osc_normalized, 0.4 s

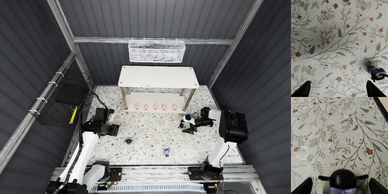R 301 -224 36, 7 82 -57, 99 -10 -2, 83. L 231 277 143, 41 -9 -91, -22 -98 0, 82. Camera -118 70 885, 64 -1 -77, -1 -100 1

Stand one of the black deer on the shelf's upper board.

[0.004, 0.007, -0.011, -0.003, 0.004, -0.001, -0.62, 0.000, 0.000, 0.000, 0.000, 0.000, 0.000, -0.75]
